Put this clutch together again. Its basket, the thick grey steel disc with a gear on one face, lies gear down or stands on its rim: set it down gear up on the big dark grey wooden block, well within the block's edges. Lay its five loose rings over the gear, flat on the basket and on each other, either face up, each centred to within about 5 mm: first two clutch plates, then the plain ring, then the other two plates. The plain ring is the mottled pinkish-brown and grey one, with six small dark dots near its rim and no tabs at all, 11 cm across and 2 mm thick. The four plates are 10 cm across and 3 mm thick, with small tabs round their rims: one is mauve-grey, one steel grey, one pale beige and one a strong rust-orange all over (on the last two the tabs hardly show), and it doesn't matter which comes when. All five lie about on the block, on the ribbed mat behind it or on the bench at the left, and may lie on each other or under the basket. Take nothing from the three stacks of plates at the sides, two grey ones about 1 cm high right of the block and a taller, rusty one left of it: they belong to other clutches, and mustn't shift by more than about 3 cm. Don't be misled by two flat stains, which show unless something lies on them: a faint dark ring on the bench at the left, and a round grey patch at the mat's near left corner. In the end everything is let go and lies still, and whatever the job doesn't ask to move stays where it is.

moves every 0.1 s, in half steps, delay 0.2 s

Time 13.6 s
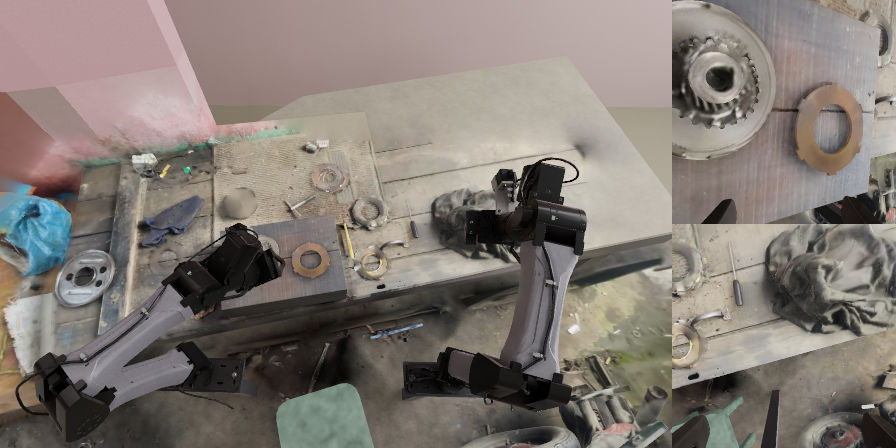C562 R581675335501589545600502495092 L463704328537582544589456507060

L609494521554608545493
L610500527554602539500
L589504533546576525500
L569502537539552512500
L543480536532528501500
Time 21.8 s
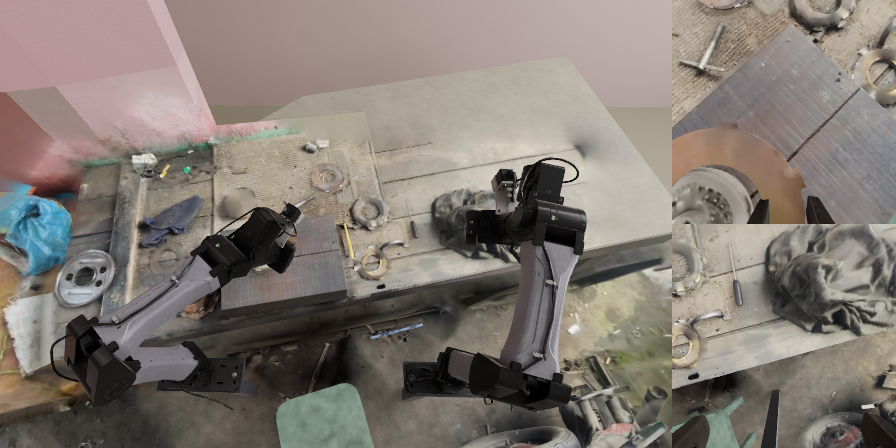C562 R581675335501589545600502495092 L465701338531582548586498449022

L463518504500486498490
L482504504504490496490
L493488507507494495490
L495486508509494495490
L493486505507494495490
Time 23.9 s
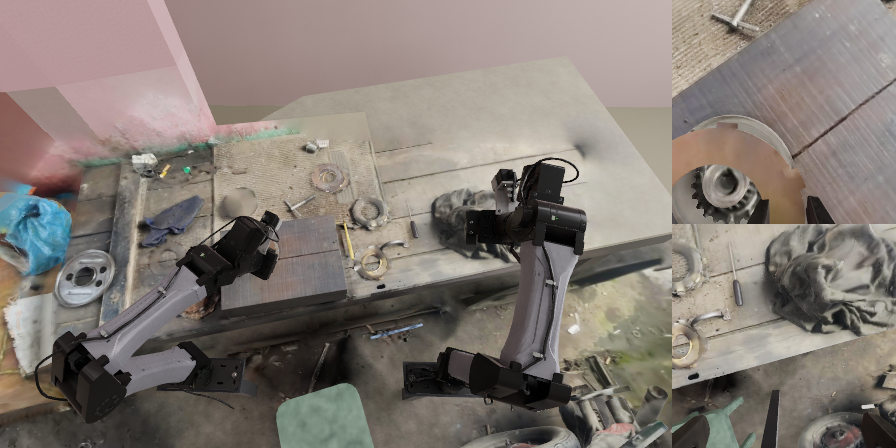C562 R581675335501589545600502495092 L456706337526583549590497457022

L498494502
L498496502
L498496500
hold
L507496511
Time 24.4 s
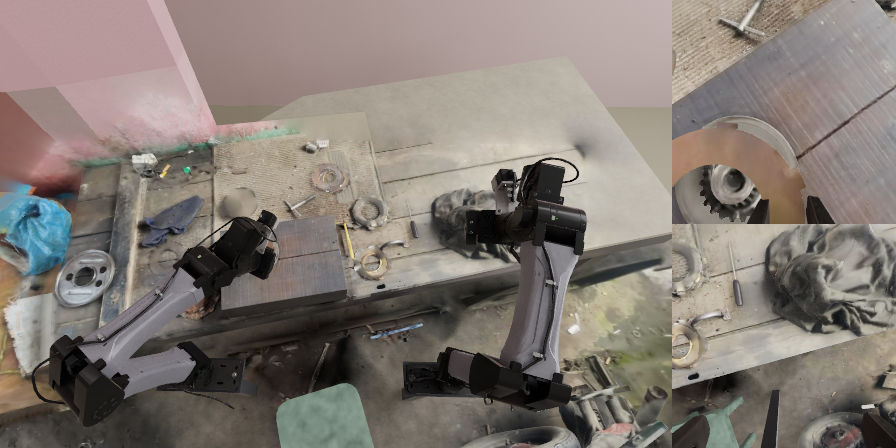C562 R581675335501589545600502495092 L456705338525583550591498459022

L514496519
L514496517
L513496515
L511490513
L509488513
L509488511
L509488511
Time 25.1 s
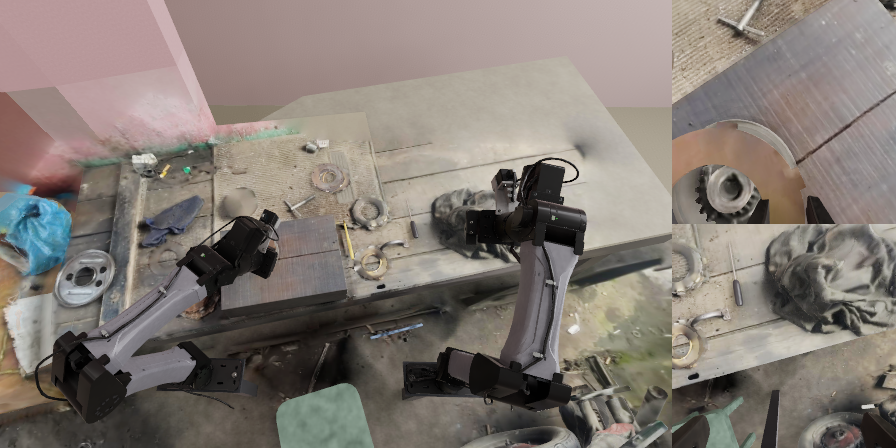C562 R581675335501589545600502495092 L457706338525583550591498459022

L509488511
L509488511
L509488511
L509488511
L507490509
L505492507
L504496502
hold
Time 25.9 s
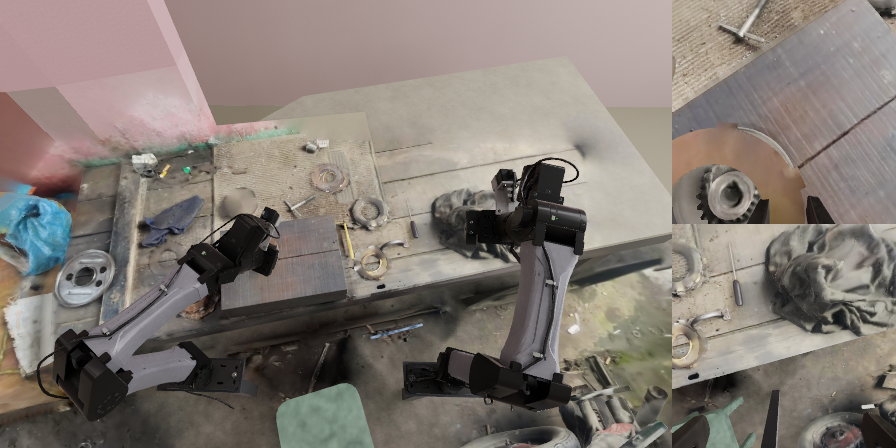C562 R581675335501589545600502495092 L457705340525582551591498459022

hold
L501528494498502502490
L499558486494504503490
L497570486494504503490
L494574483494502503490
L497552490
L501536494
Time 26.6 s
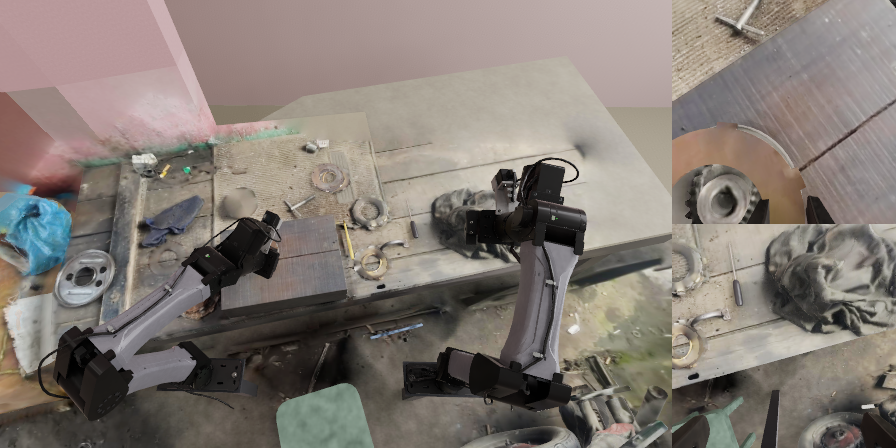C562 R581675335501589545600502495092 L457712339524583550591498459022

L501526494
L499524492
L497524490496502502514
L495524487496502504507
L495524485496502504506
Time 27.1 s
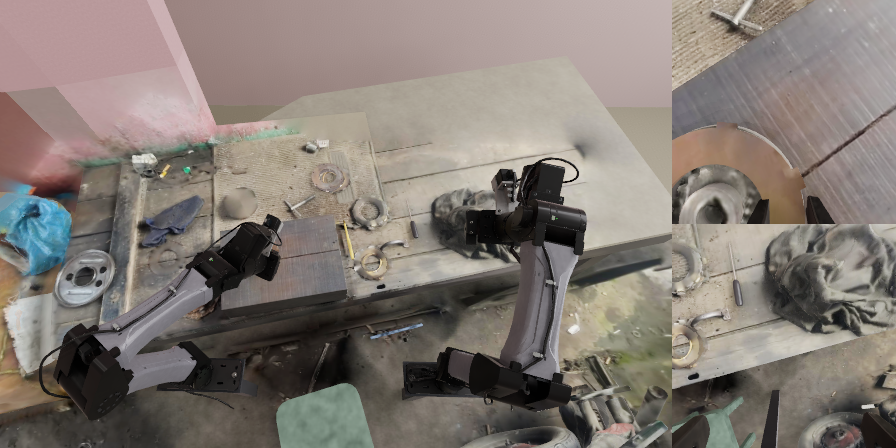C562 R581675335501589545600502495092 L457713340525582552591497459023

L492528483493502505500
L491528485493502505500
L491528485493502505500
L491528485493502505500
L493490491496500504500
L494452497500498500500
L506416521500496500500
L516390542502494500500
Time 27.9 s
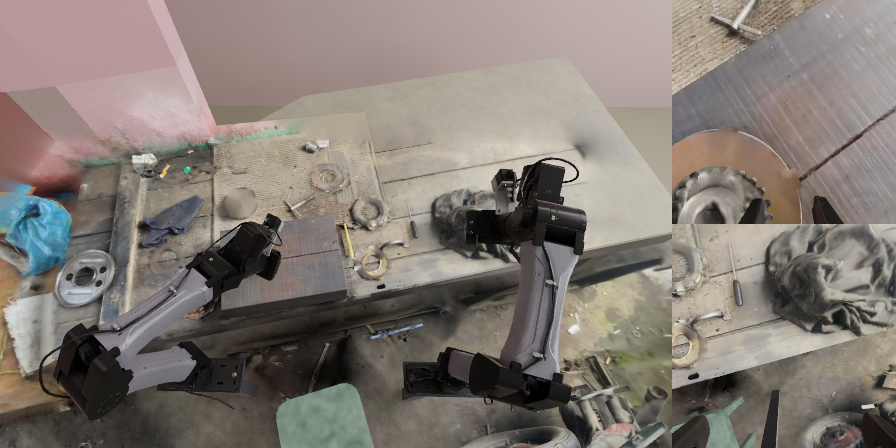C562 R581675335501589545600502495092 L458712340526581552591497459030

L530416579502490502500
L534462602497484506500
L534500622495480508500
L538510630499478506500
L537510638504478502506
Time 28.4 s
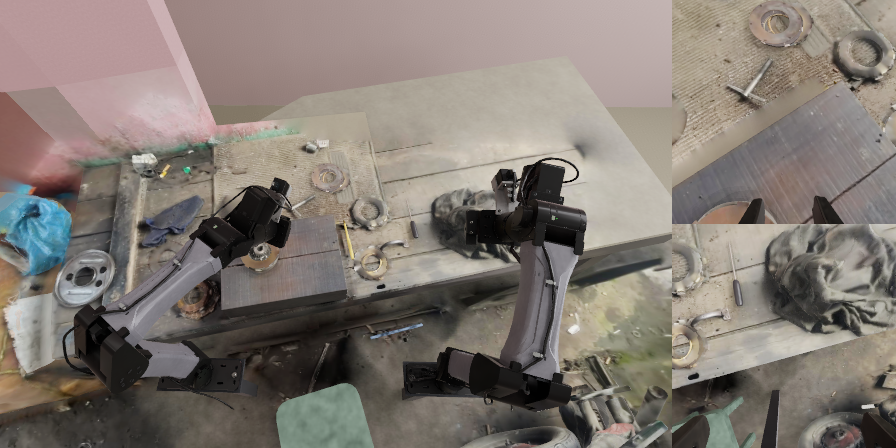C562 R581675335501589545600502495092 L468695359525577558593497464030

L536510644508478499506
L534522650510478497505
L531532652510478497500
L526548649512476497500
L522558647512476497500
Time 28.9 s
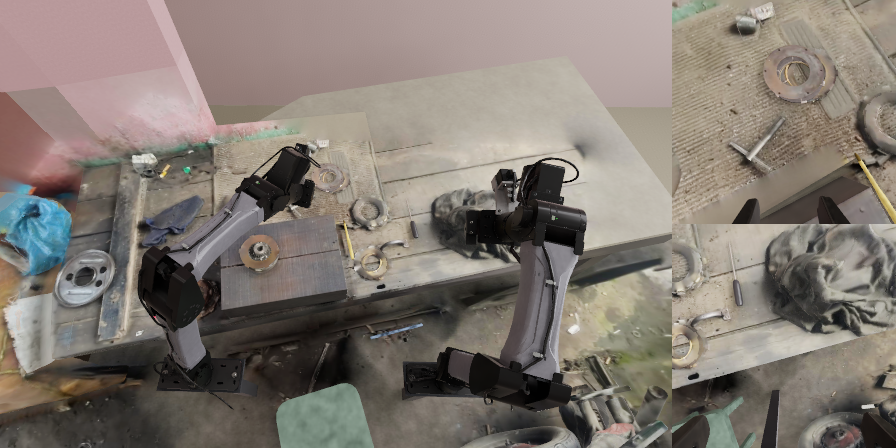C562 R581675335501589545600502495092 L478700389517575564597499476036

L511576638512476497505
L503586631513476495505
L495598612510478497500
L494602600510482497500
L495586570508486497500
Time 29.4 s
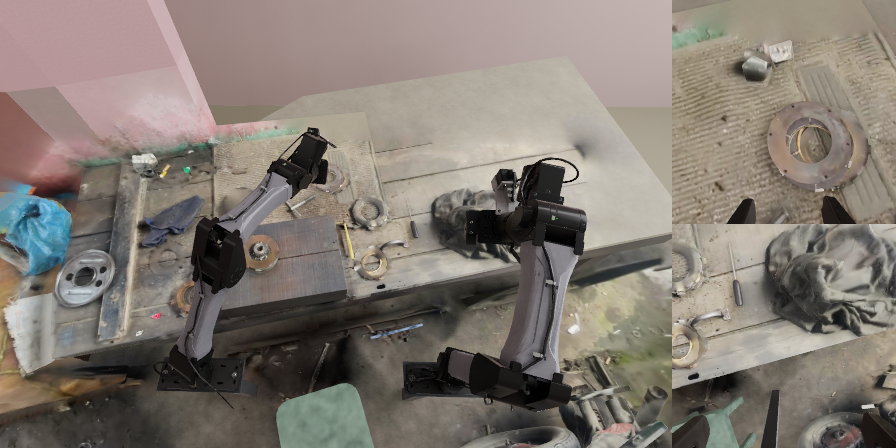C562 R581675335501589545600502495092 L482717415509571570599498489040

L498568546506490497500
L495532526506494497500
L498506520506496497500
L496496518506496497500
L493500511
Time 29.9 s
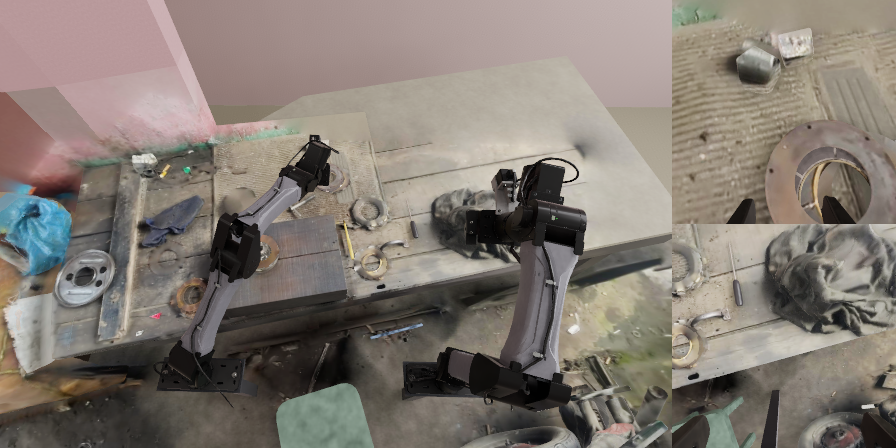C562 R581675335501589545600502495092 L483730423506569572600498493040

L493502511
L491506509
L491506507
L491506507
L491506507
L491506507
L491506507
L491506507
L491506507
L491506507
L491506507
L493506507
L493508505
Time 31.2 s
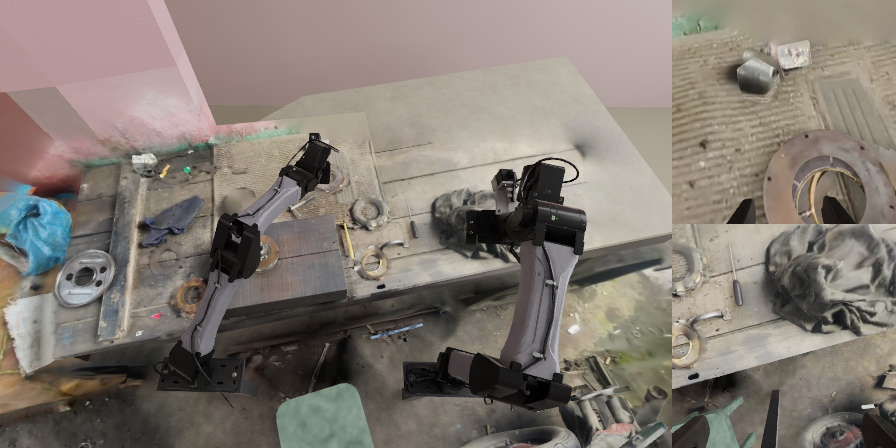C562 R581675335501589545600502495092 L483729424506568573600497494040

L498508504
L500508502
L500510500
L500508500
L500510498
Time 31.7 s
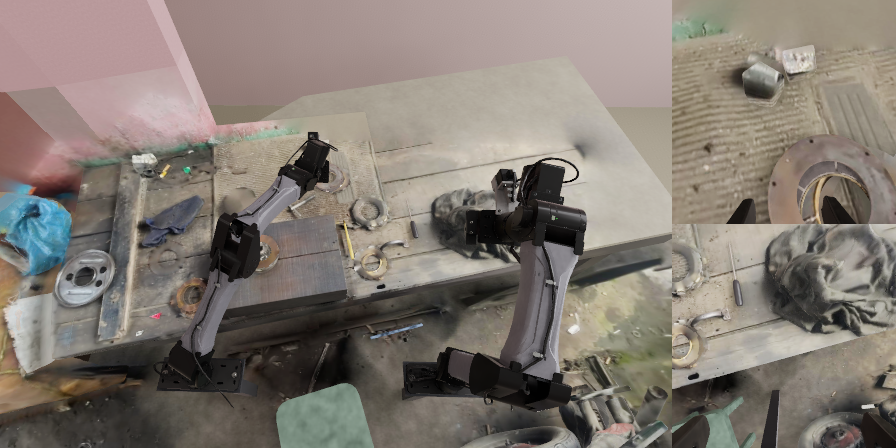C562 R581675335501589545600502495092 L482729425506567574600497495040

L500510498
L500510498
L500510498
L497540494493504505500
L493572489491506509500
L493584489489506509500
L491592487489506509500
L493576489491506509500
L497556490493506507500
L499542492495506506500
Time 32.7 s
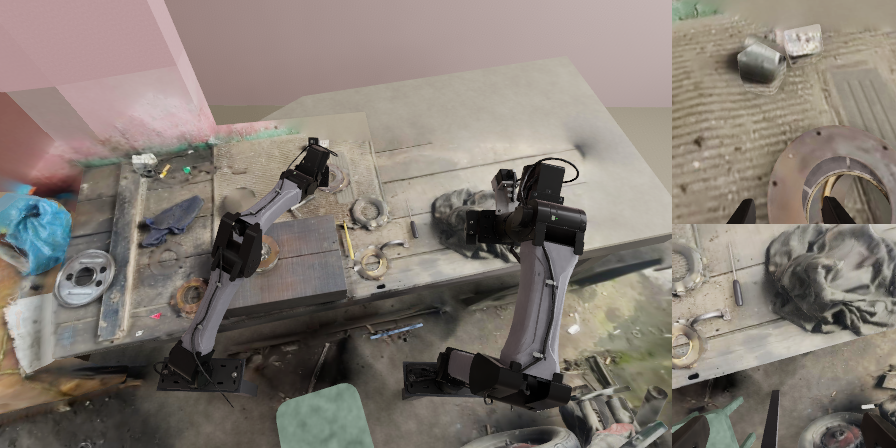C562 R581675335501589545600502495092 L481737424504569572600499495040

L499542492496506504500
L497548490493506505500
L497550488493506505500
L495554485491506507500
L494560481489506507500
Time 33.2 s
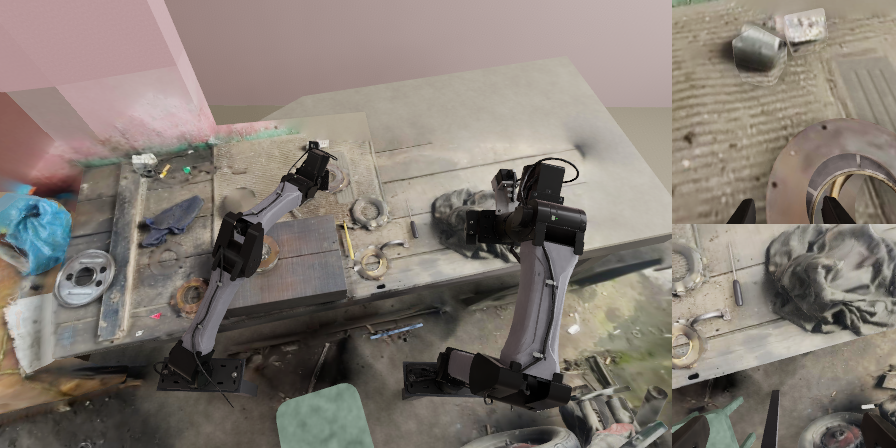C562 R581675335501589545600502495092 L481740425505568573600498495040

L492566479487506509500
L490574475483506510500
L485596466477506514500
L480618458470506517500
L480616456470506517500
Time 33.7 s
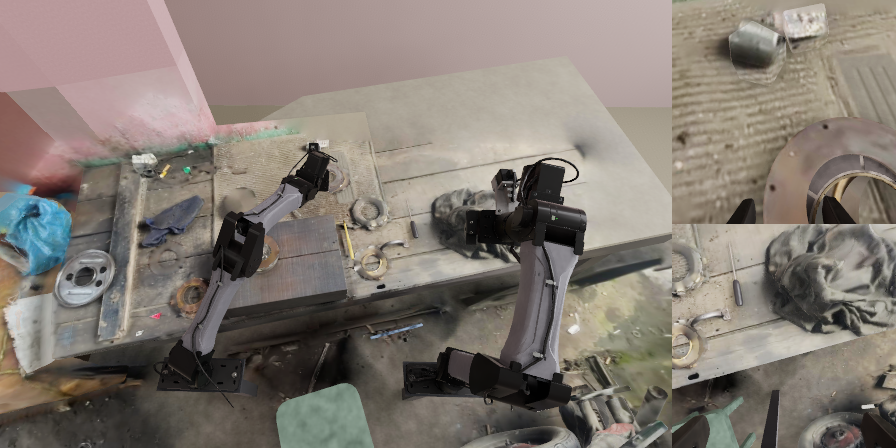C562 R581675335501589545600502495092 L481741425505568574600498495040

L478616456470506517500
L478614454468506519500
L479614452468506519500
L477614452468506519500
L477614450468506519500
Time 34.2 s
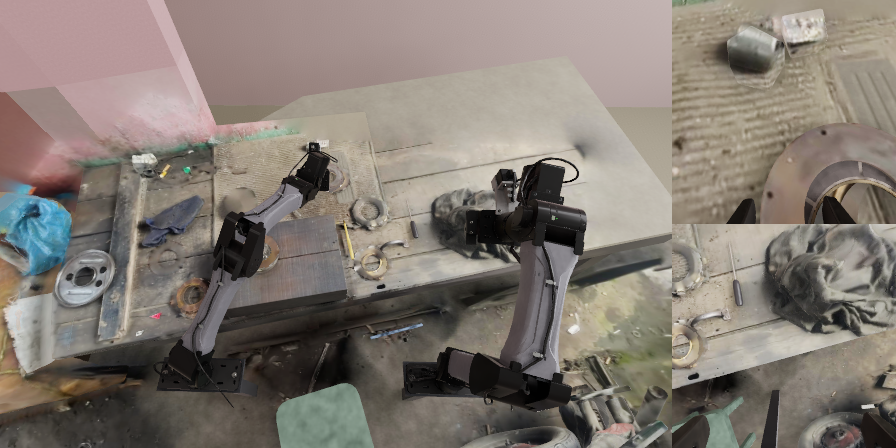C562 R581675335501589545600502495092 L482741426506566575600497495040

L477614450468506519500
L477616450468506519500
L477614450468506519460
L477614450468506519460
L475616447466506521473
L475616447466506521473
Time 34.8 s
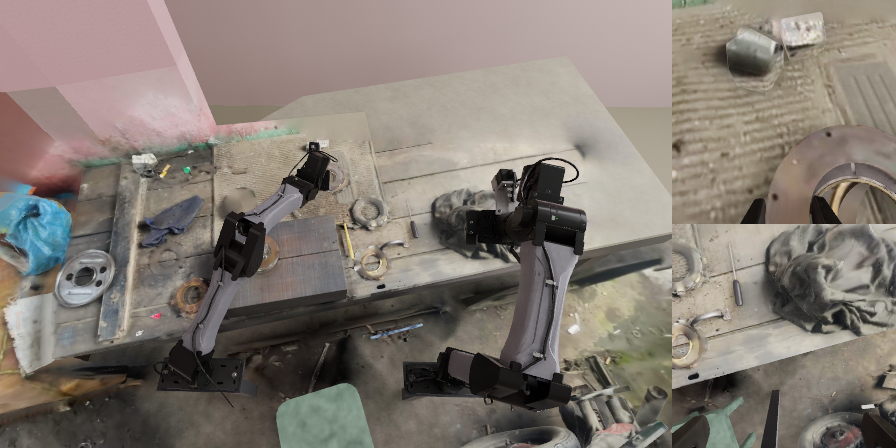C562 R581675335501589545600502495092 L482741426506566575600497495028

L475616447466506521473
L475618447466506521490
L475618447466506521490
L475618447466506521490
L475618447466506521490
L475618447466506521490
L475618447466506521490
L475618447466506521490
L475618447466506521490
L483534468481502510490
L491450491496500502490
L499412472494500501490
L509376453494500501490
L522354414
L538334381502500498490
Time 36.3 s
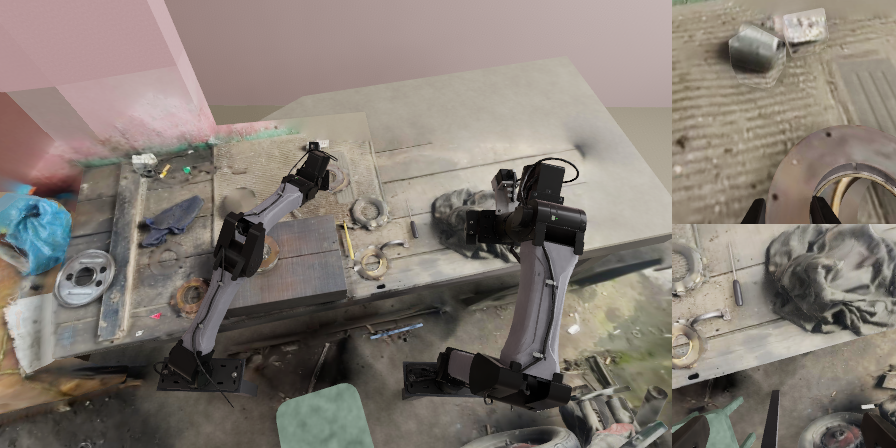C562 R581675335501589545600502495092 L480738424503570571600499496028

L543336349504502496490
L546356336505502494490
L523390329
L496416333
L472434334
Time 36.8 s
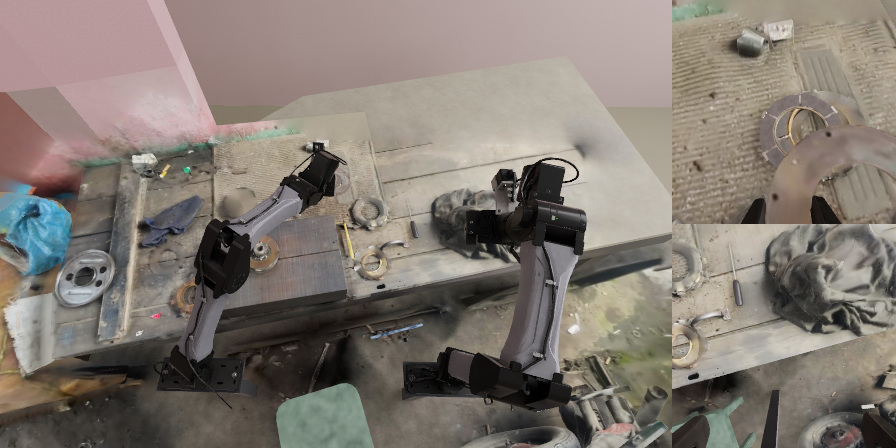C562 R581675335501589545600502495092 L488717400506569572600498494028

L462436336
L450444336506496499490
L443454340508498497490
L436480353508498497490
L434502369508496497490
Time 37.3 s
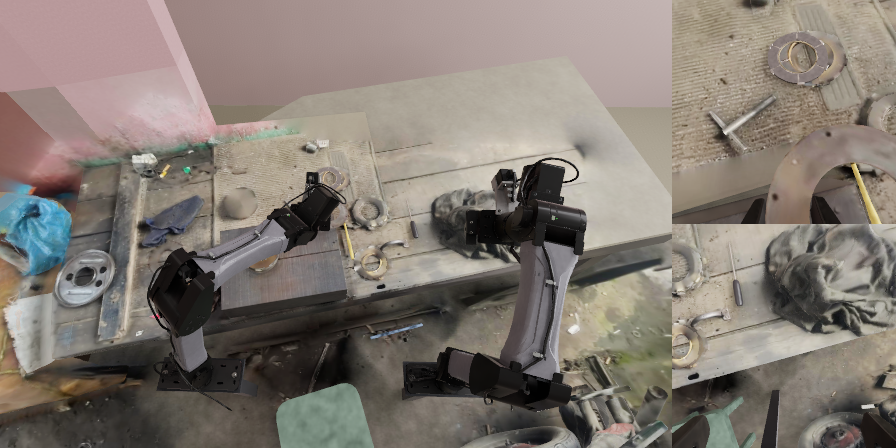C562 R581675335501589545600502495092 L481710367505570571600499494027

L456520415508496497490
L477526452509496495490
L494510481509496493490
L499496490509498493490
L501484492509500493490
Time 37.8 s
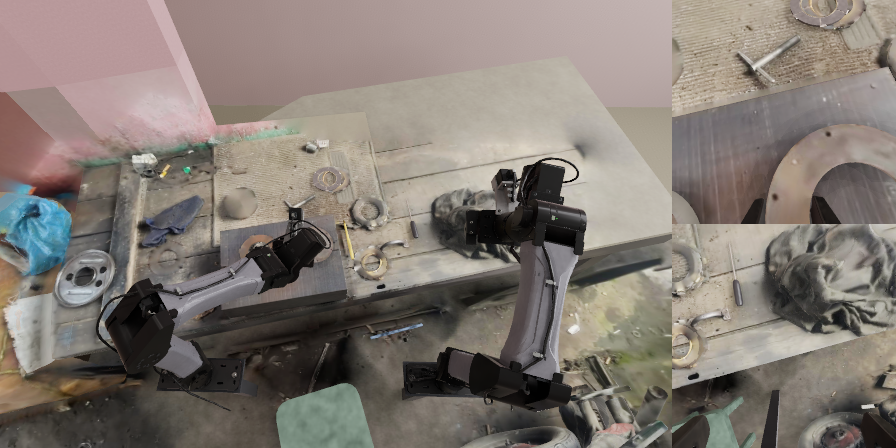C562 R581675335501589545600502495092 L472717351503570571600500496027

L499486490507500495490
L497488488
L495488487
L495488487
L495488487
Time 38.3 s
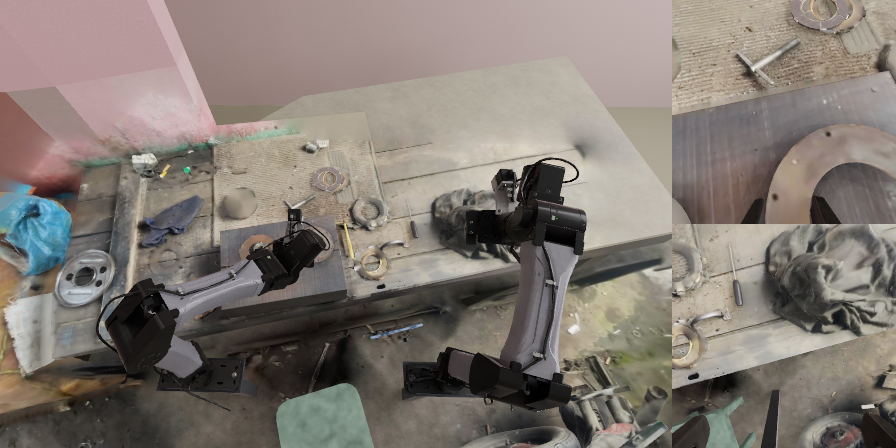C562 R581675335501589545600502495092 L473716351504569572600498496027

L495488487
L495488487
L497488488
L499486492
L498490496
L498498498
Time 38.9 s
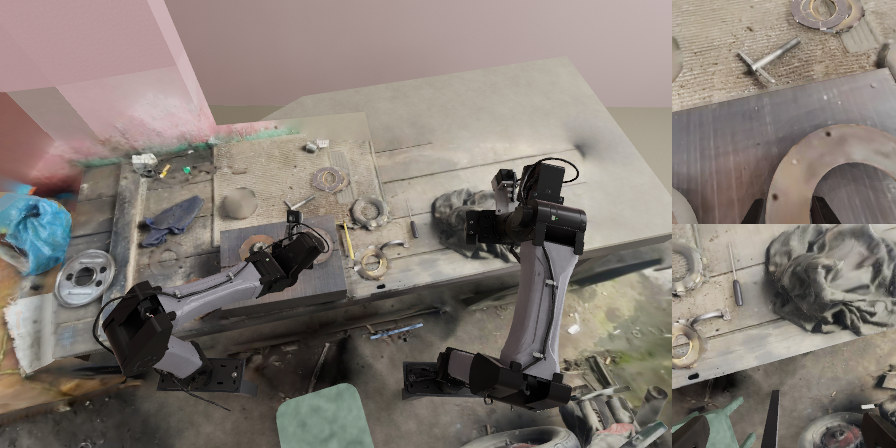C562 R581675335501589545600502495092 L473715350505568573600497496027

hold
hold
hold
hold
hold
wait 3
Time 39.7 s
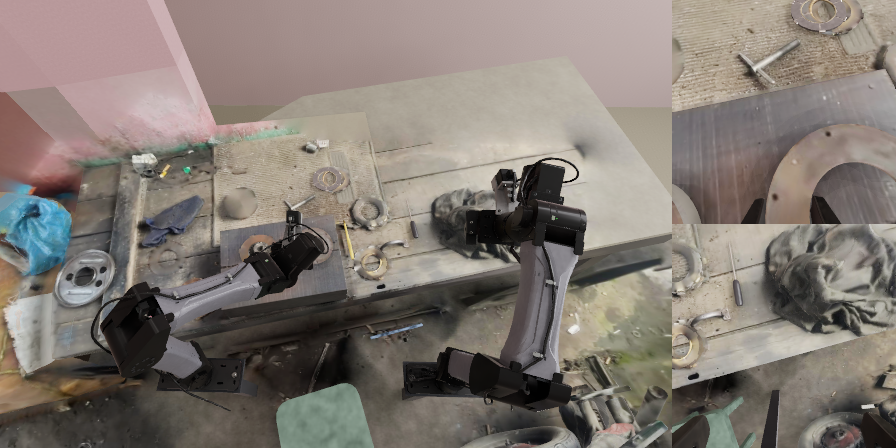C562 R581675335501589545600502495092 L473715350505568573600498496027

hold
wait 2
L498528504497502506490
L493558507493502509490
L493560507493502509490
L497558508493502509490
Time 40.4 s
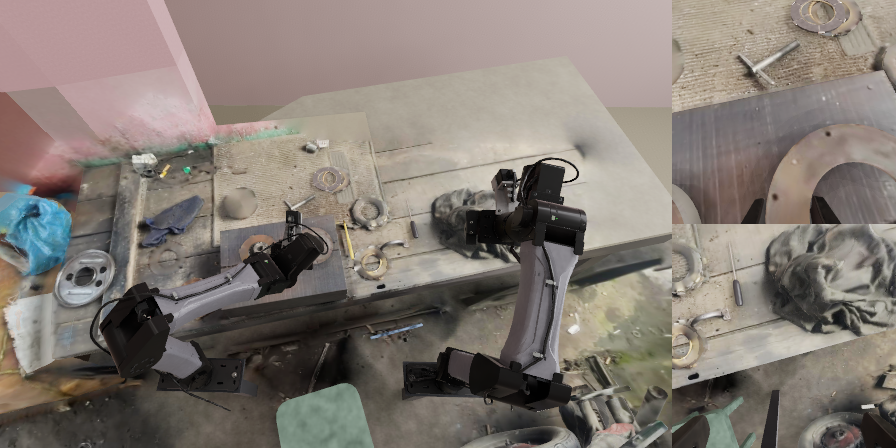C562 R581675335501589545600502495092 L472716350505567574600497496027

L501544506495502508514
L501532506495502506512
L500526504495502506510
L496530502493502509500
L494532499493502511500
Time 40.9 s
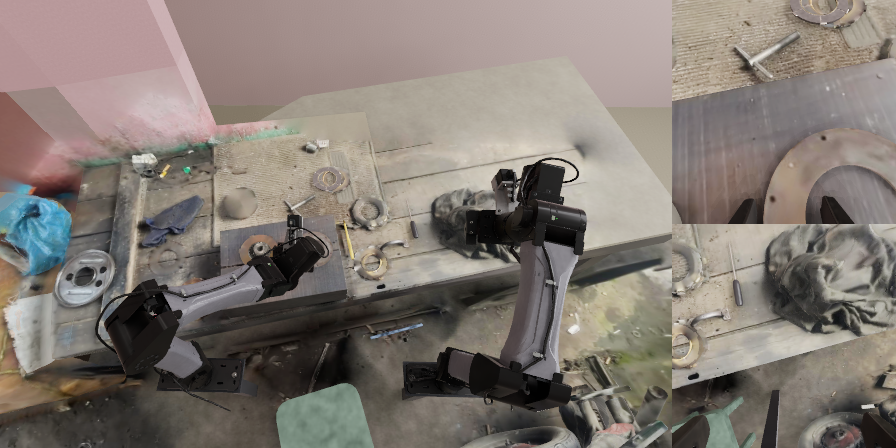C562 R581675335501589545600502495092 L473719350505567574600496496039

L492532499493502511500
L496494500495502506500
L498456498498500502500
L508424517
L518394540
L534422582496500504500
L537474610489500511500
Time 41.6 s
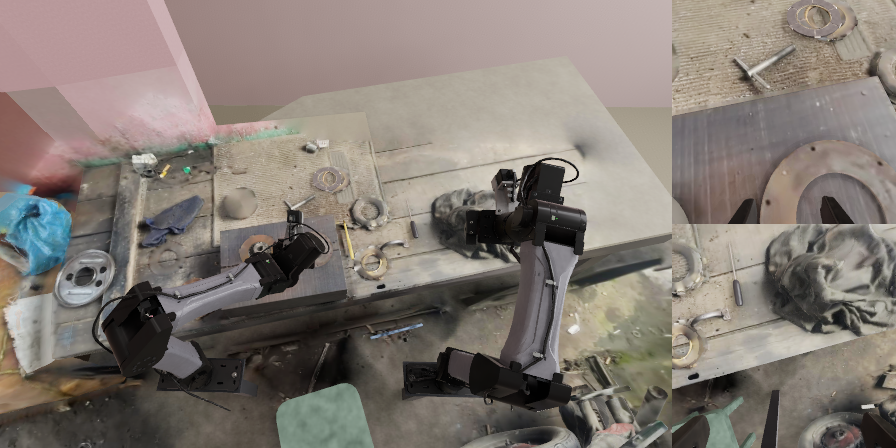C562 R581675335501589545600502495092 L477708353508564576600492496039

L533538634480502520500
L533572636476508524500
L527576635478512518500
L525566639483512512500
L514574642485512511500
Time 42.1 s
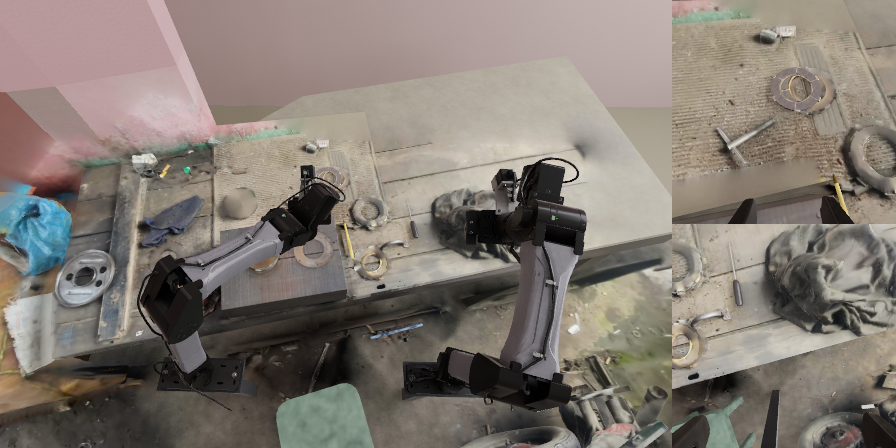C562 R581675335501589545600502495092 L485702380504563578600493501039

L506586643485512511500
L489606634483514510500
L477616628483514510500
L473628610483514510500
L478632598485514509500
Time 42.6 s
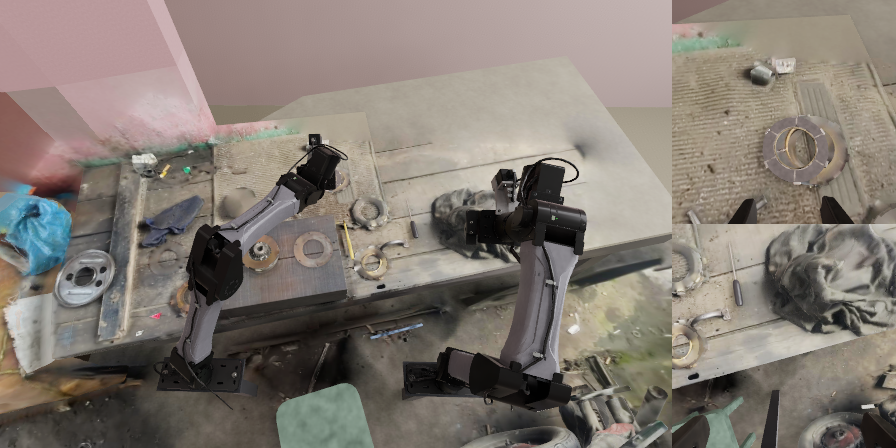C562 R581675335501589545600502495092 L485710410503563578600494501039

L490626563485514507500
L500614540487514505500
L506582521490514503500
L508554517494512499500
L507538515494510499500
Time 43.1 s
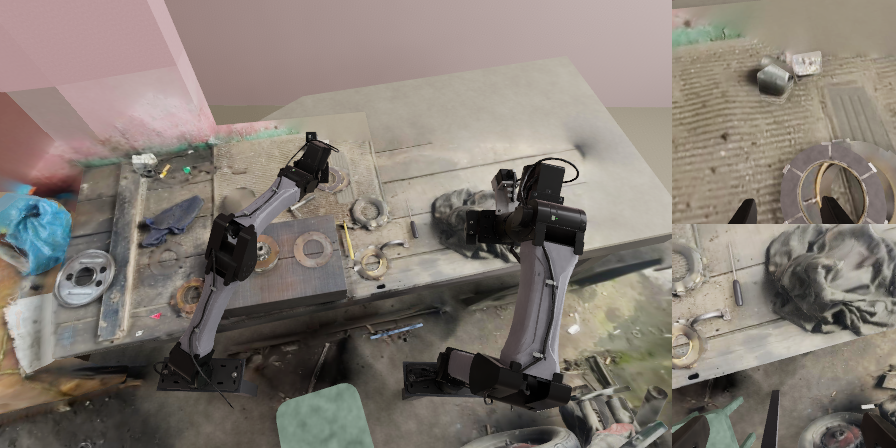C562 R581675335501589545600502495092 L481726421502566575600498500039

L505538515494510499500
L503540512494508499500
L501548508492508501500
L499550508490508501500
L499552508490508501500
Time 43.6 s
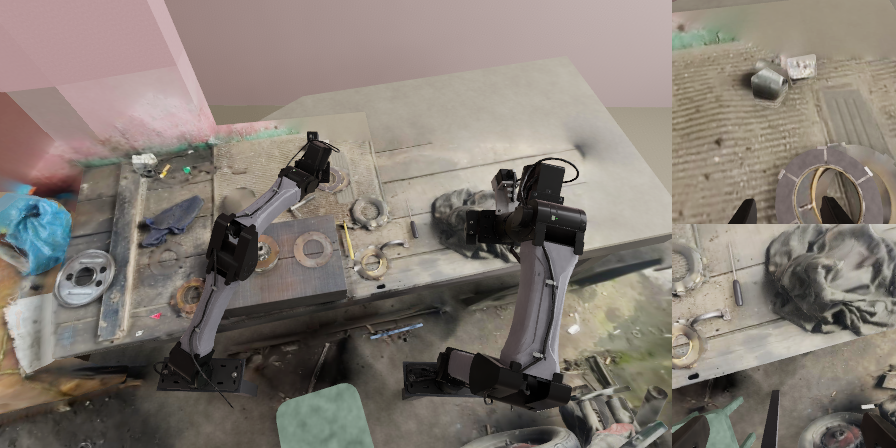C562 R581675335501589545600502495092 L482724422503565576600497499039

L499550508490508501500
L499550508490508501500
L499550508490508501500
L499550508490508501500
L499550508490508501500
L497548506492506501500
L496540502492504503500
L498520500
L500506498
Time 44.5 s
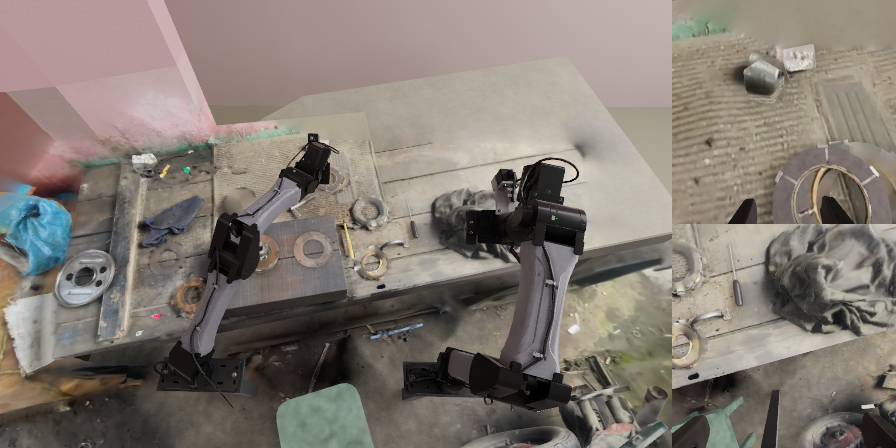C562 R581675335501589545600502495092 L482730423505567574600497496039

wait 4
L497508492
L493514485498502500500
L492542483496502502500
L491554485496502502500
L498528498
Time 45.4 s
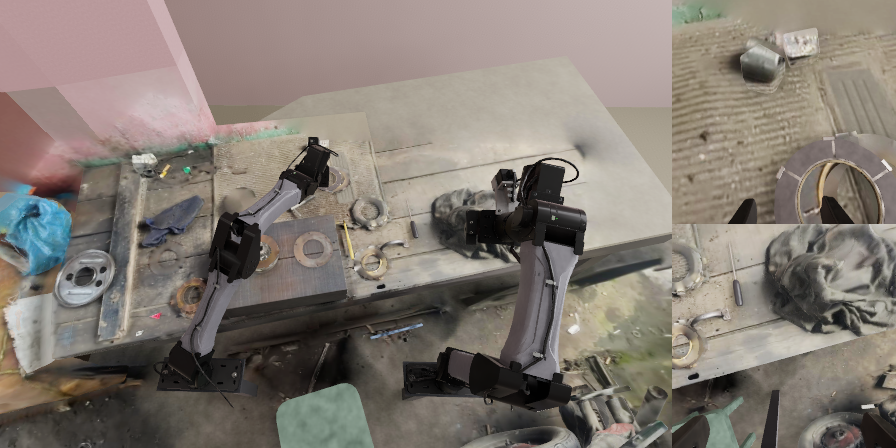C562 R581675335501589545600502495092 L481737421504571571600499495039

L502518504
L500516504
L500520502
L498522500
L496526500
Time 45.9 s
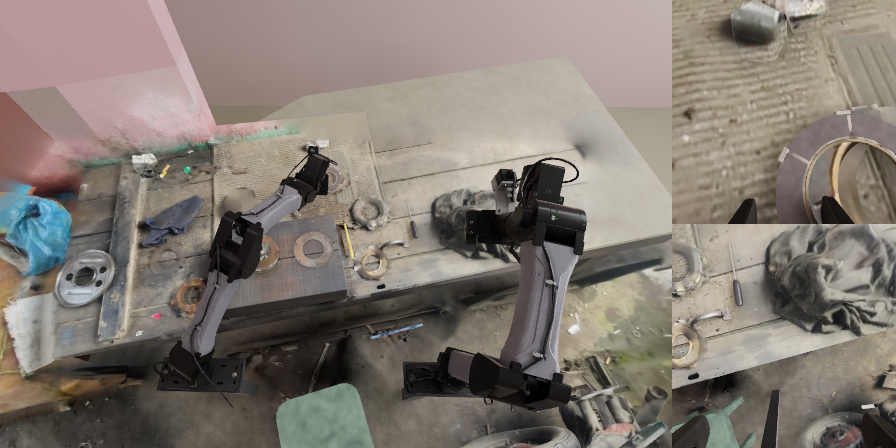C562 R581675335501589545600502495092 L481741421505570571600499494039

L495534493496500502500
L493542489492500503500
L489554485489500507500
L488566483487500507500
L484582476483500510500
L481598470477500512500
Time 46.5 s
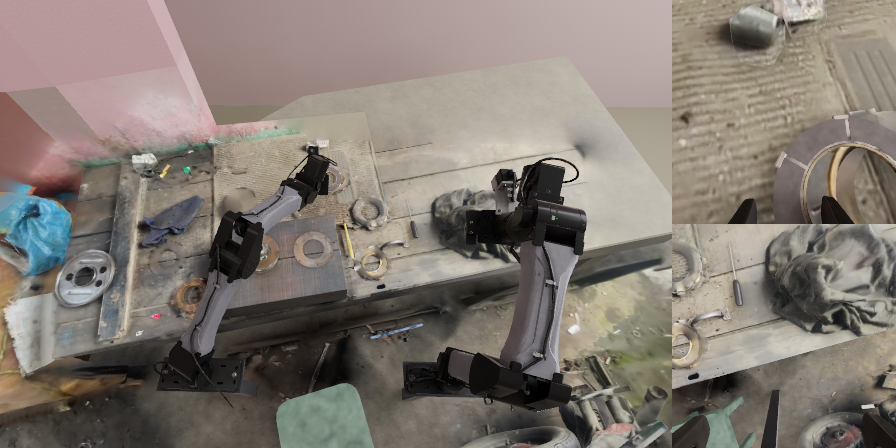C562 R581675335501589545600502495092 L481741421506569572600498494039

L479598468477500514500
L479596468477500514500
L477596464477500514500
L477596464477500514500
L477596464477500514500
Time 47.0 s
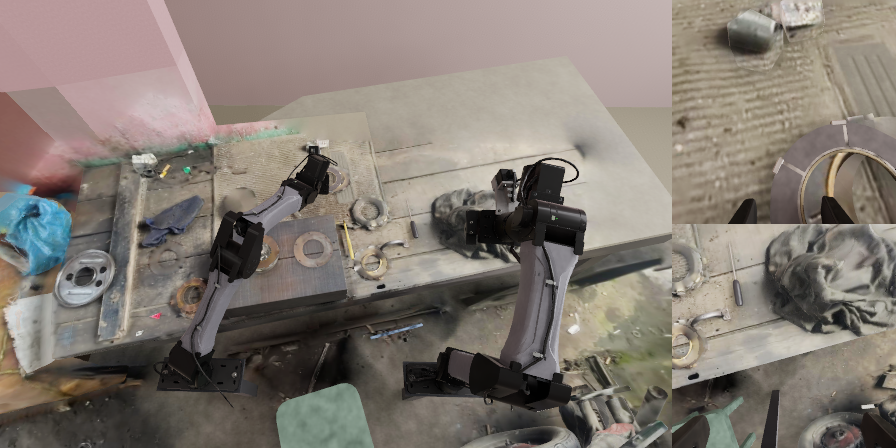C562 R581675335501589545600502495092 L482741422506568573600497494039

L477596464477500514500
L477596464477500514500
L477596464477500514500
L477596464477500514462
L477596464477500514462
L476596461475500514482
L476596461474500516482
L476594461475500514482
L475594463477500514490
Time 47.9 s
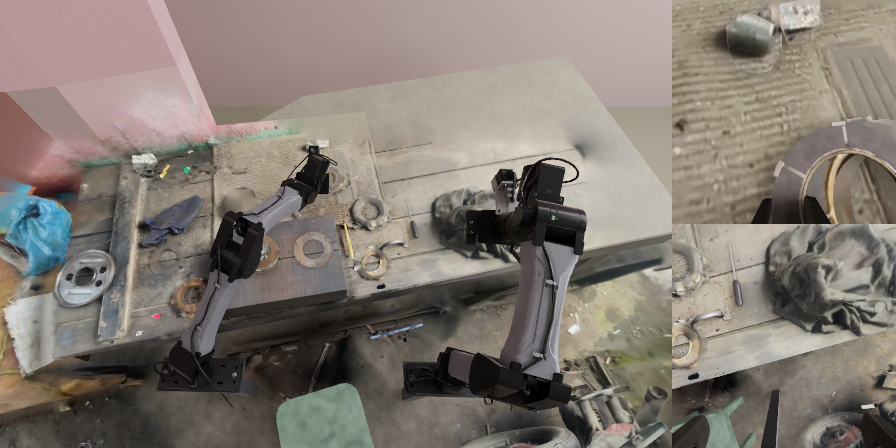C562 R581675335501589545600502495092 L482741423507567574600497494019

L477594464477500514490
L476594461475500514490
L476596461474500516490
L476596461474500516490
L475594463477500514490
L475594463477500514490
L477594464477500514490
L476596461474500516490
L486520483487498507490
L498442504500498500490
L488394495500500500490
L481354484502504500490
L462322458504510498490
L448280437509514495490
